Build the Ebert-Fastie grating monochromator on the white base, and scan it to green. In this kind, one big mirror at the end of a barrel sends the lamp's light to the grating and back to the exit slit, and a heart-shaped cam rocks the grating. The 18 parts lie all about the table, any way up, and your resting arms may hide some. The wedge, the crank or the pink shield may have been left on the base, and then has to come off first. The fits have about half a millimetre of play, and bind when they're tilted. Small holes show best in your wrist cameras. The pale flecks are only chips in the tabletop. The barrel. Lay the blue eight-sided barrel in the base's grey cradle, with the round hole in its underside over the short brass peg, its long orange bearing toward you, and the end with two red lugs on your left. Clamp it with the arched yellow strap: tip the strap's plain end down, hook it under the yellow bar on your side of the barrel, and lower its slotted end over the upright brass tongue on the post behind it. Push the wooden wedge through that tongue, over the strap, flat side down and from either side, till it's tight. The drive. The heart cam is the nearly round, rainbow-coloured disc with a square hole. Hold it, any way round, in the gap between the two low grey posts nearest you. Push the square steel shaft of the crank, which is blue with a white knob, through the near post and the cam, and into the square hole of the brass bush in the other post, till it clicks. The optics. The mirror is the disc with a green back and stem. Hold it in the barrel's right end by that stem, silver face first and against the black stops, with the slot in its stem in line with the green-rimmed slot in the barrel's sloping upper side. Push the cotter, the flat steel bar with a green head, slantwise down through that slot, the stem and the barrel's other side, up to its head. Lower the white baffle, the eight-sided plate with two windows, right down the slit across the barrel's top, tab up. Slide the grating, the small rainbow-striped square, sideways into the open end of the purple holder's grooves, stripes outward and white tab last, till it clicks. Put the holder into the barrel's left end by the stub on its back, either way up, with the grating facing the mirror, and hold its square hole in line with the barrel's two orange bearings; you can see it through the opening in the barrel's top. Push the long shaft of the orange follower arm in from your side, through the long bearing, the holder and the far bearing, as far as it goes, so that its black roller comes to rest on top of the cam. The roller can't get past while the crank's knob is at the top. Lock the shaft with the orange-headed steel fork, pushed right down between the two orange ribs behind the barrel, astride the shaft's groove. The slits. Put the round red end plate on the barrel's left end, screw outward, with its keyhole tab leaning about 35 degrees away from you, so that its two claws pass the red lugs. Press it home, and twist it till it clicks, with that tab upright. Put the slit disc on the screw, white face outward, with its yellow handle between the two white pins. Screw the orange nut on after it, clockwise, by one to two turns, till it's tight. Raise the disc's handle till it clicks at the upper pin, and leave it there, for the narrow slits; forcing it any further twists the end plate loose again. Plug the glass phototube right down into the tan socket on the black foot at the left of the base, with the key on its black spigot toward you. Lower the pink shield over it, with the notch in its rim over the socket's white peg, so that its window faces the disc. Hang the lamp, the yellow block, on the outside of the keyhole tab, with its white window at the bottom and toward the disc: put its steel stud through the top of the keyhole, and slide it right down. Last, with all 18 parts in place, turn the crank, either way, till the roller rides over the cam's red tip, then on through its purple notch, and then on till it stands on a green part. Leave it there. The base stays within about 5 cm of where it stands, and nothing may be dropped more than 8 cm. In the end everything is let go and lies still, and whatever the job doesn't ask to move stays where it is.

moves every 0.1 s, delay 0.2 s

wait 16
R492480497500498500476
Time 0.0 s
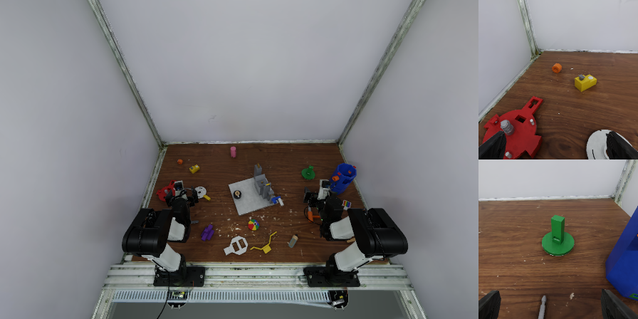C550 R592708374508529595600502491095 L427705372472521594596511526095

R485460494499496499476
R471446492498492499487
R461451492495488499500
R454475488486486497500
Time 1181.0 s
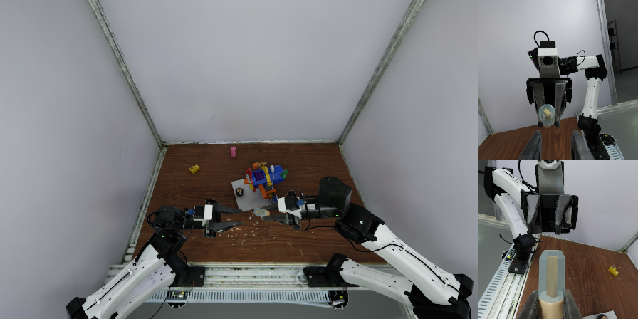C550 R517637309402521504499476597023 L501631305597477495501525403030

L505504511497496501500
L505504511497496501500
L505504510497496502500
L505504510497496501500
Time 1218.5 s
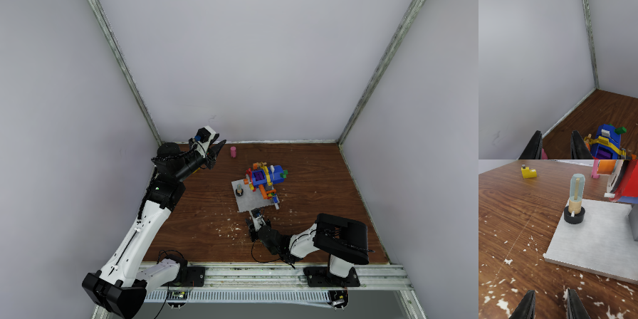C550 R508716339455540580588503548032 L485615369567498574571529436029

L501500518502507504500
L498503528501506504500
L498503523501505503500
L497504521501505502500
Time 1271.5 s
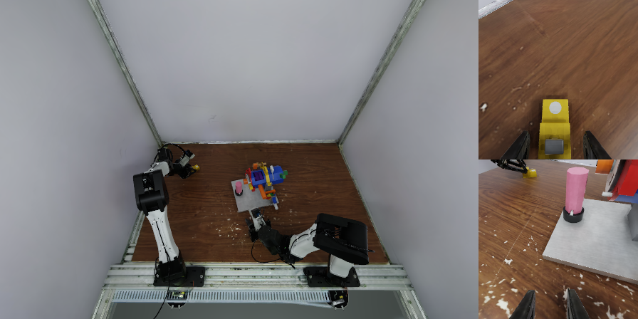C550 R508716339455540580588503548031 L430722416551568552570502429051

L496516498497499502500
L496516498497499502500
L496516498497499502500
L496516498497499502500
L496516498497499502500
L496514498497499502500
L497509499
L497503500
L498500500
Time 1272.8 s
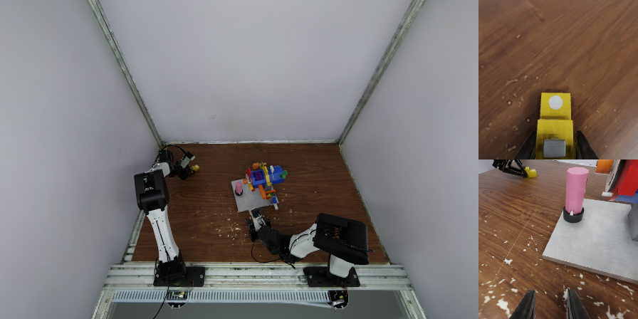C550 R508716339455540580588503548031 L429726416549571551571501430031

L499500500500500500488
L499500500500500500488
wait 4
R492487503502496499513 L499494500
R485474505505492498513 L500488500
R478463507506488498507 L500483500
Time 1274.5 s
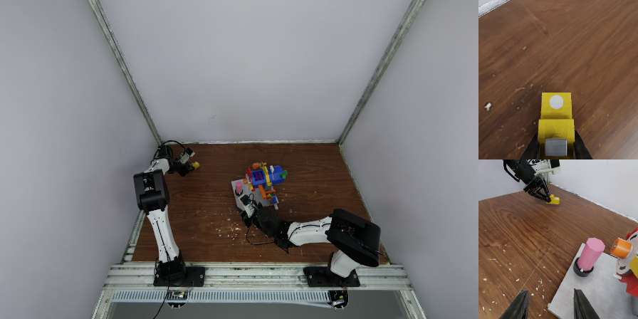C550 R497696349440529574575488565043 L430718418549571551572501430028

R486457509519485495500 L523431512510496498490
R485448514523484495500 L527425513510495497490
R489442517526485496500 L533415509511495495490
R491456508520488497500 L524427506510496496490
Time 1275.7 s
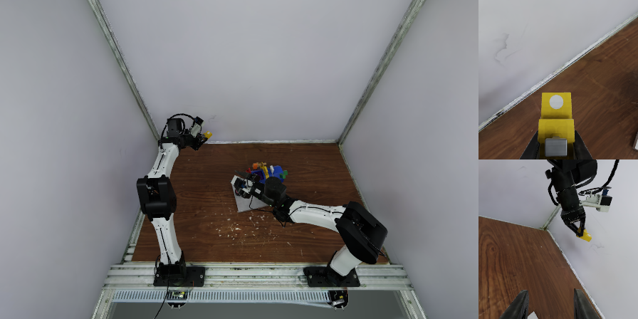C550 R492667365422504562548441565043 L455670427552552568576507436028

R504454503523494498500 L523426482508497489490
R503457500522494498500 L518432481506496489490
R504456500523494498500 L518434479505496488490
R505455501522495498500 L520433475504497487490
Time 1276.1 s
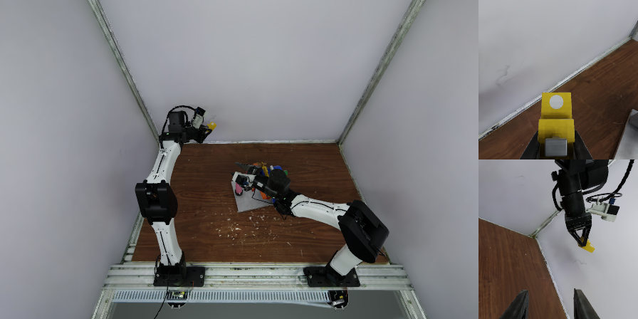C550 R493658369419497558542427555043 L462654425555544571578502438028

R504463499518496499500 L514443479504497490490
R503464498518497499500 L513443477504497489490
R503465499518497499500 L513445474503497488490
R504461502520497498500 L516442470502498487490
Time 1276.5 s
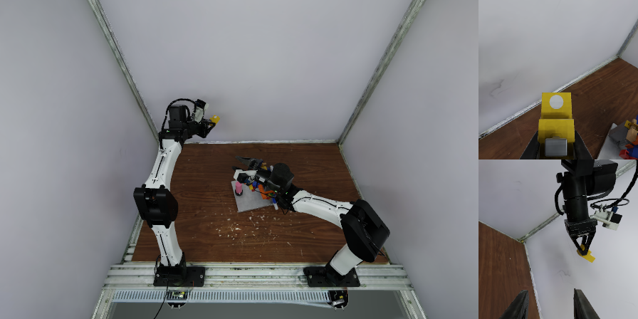C550 R494651371416491554537418543043 L468642421558539572580494440028

R504465501517498499500 L513447474503498489490
R495473502512498500500 L512445471502498488490
R486482503507498500500 L511446467500498486490
R480485508504498501500 L513444462498498484490
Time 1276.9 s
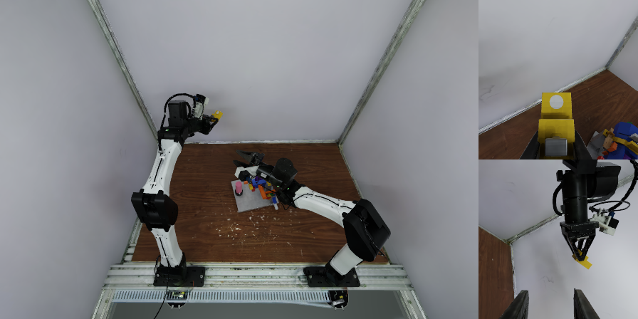C550 R495644373416485551535412531043 L473633416560534572579485441028

R483493507 L510451468500499487490
R487500502 L510451464498499486490
R492501498 L510454460495499483490
R494498498 L509460463495500485490
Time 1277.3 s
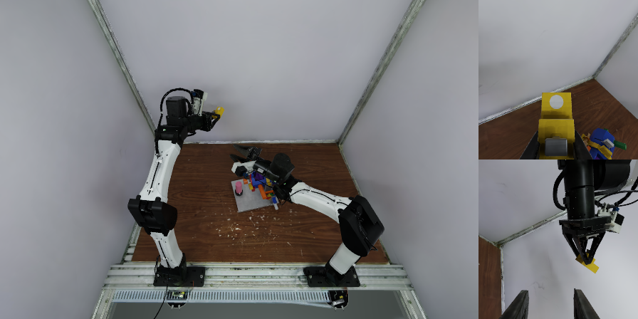C550 R492640376416481550536411527043 L476624410562530572578473444028

R494498498 L509460458492500483490
R494498498 L508462456489500482490
R494498498 L507468454486499480490
R494498498 L506471453484499480490
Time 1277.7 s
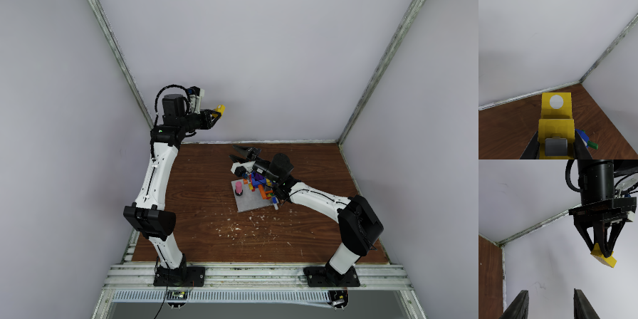C550 R491640376415482550536411527043 L479617402565529570574457449028

R494498498 L504477455482499481490
R495499498 L503486459480499481490
R497500499 L502495464478499482490
R499501499 L501499465478498483490
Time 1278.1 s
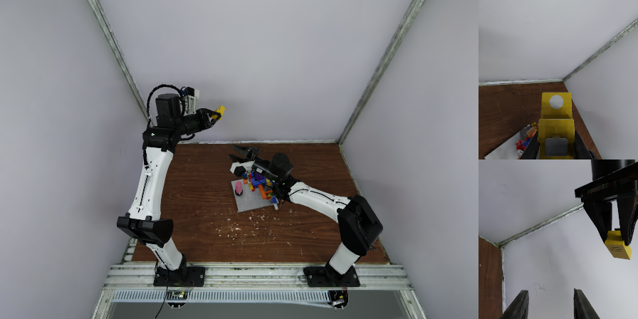C550 R491639376415481550536411527043 L480611391569529567566437460028

L500504466478498484490
L499507469477497485490
L498510471477497486490
L498512473477497487490
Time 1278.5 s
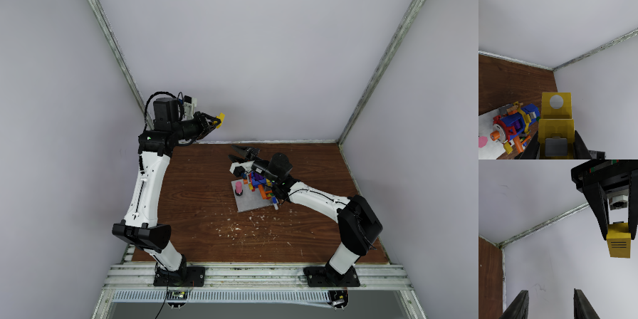C550 R490639375415482550535411527043 L481613384572534561556420479028

L496517474476496487490
L496519476476495487490
L497521478479495489490
L498519481482496490490
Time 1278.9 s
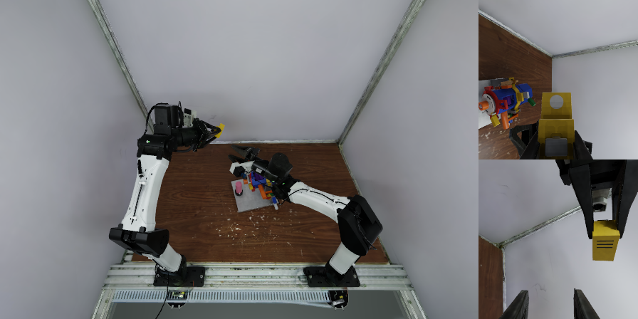C550 R490640375415482550535410528043 L481620378574540554547412503028

L499516483486497492490
L498506487492498494490
L500503488496498495490
L500500489499498496490
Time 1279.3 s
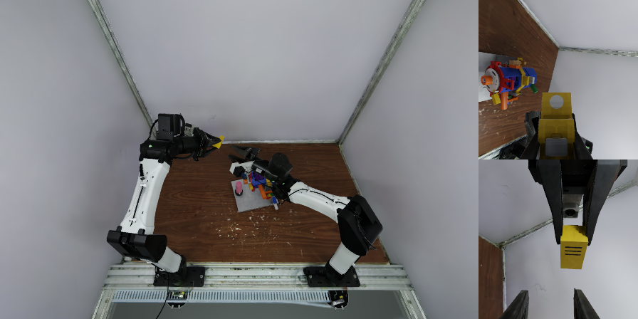C550 R490640375415482550535410528043 L480629375575546548539411524028

L501501490500499496490
L502498493502499497490
L502496495503499497490
L502496494504500497490
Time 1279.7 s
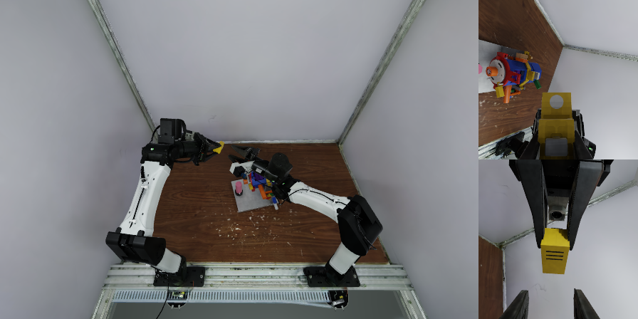C550 R490640375415482550535410528043 L480634373575548546537412531028

L502496494504500497490
L502495494504500497490
L502491494505500498490
L502488494505500498490
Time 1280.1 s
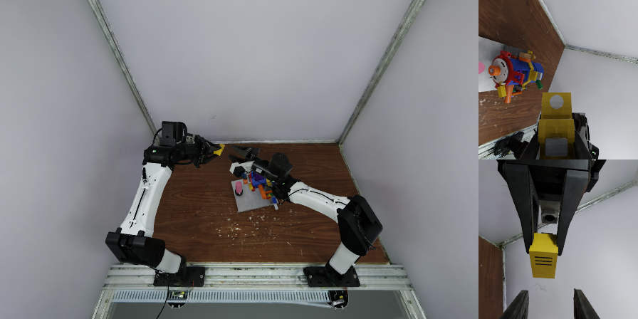C550 R490640375415482550535410528043 L480637373575548546536413534028

L502487493506500498490
L502487493506501498490
L502488493506501498490
L502488494505501499490
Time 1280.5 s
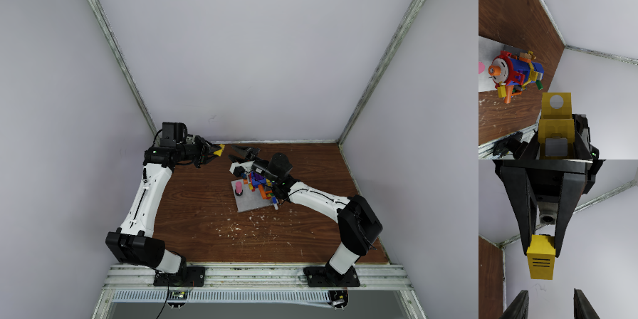C550 R490640375415482550535410528043 L480637373575548546535413534028

L502489494505501499490
L502489493505501499490
L502489493505501499490
L502489493505501499490
L502489493505501499490
L502489494505501499490
L502490494505501499490
L501493497503500499490
L501497499
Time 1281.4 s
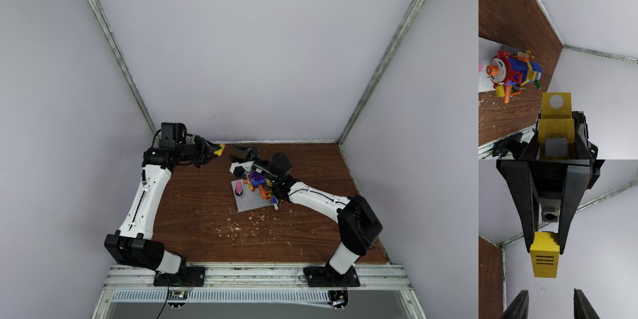C550 R490640375415482550535410528043 L480636372575547547535412532028

hold
hold
R494499503
R488498505499499501500
R483499508
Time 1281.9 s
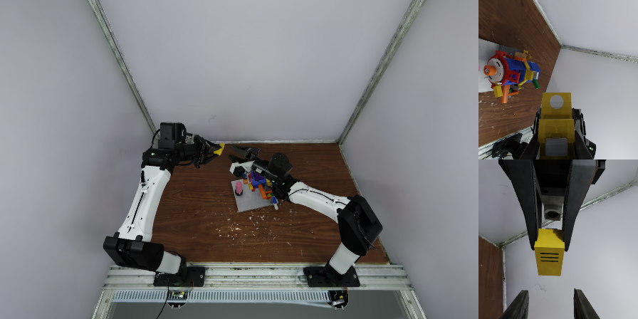C550 R490639375415482549535410527043 L481635372575546548534411531028

R482505509497498500500 L500498499
R488508507496499500500
R491508507496500500500
R491505506496500500500
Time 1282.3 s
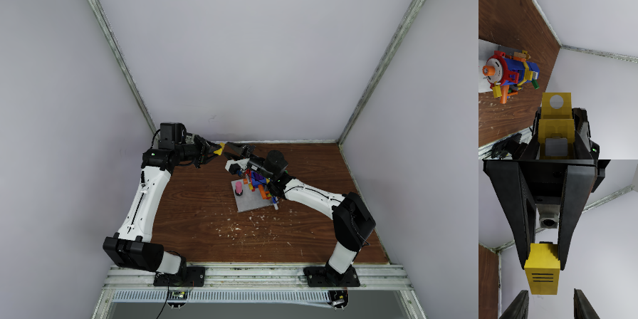C550 R485637377414480548536411527043 L481634372575545548534411530028

R490503507497500500500
R491504507497501500500
R493506507497501499500
R493507508497501499500
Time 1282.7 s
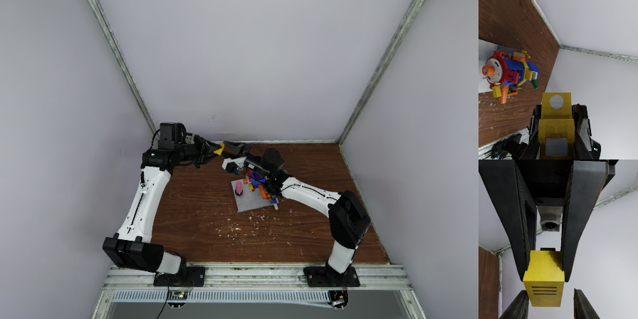C550 R482636378414480547536411528043 L481634372575545548534411530028

R493507509497501500500
R494507508497502500500
R496508506497502499500
R498507505497502500500
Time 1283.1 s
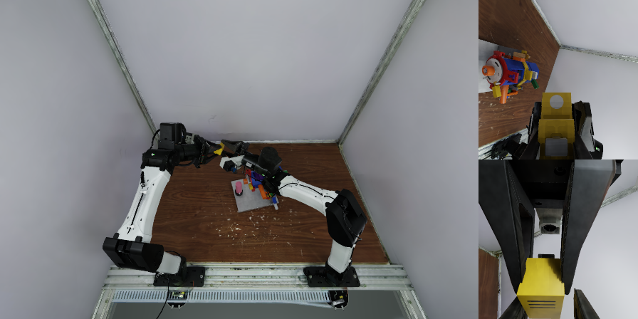C550 R480636379414480546535411528043 L481634372575545548534411530028

R499505505497502500500
R500505505497502500500
R500506505
R500506505
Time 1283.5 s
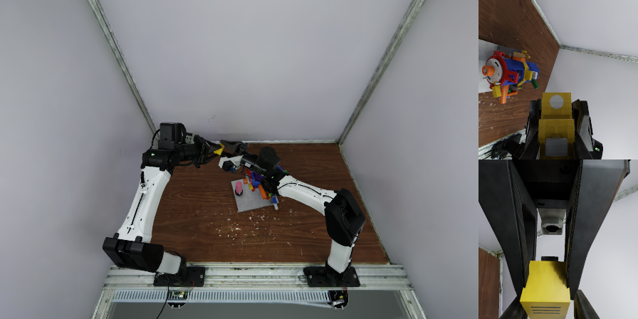C550 R479637379414481546535411529043 L481634372575545548534411530028

R500506505
R500506505
R500506505
R500506505
R500505504
R500504503
R500502502
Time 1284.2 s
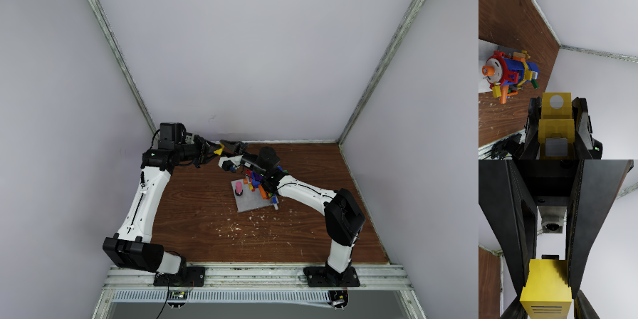C550 R479637380414482547535411529043 L481634372575545548534411530028

hold
hold
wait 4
R500500500500500500471
R500500500501500500471
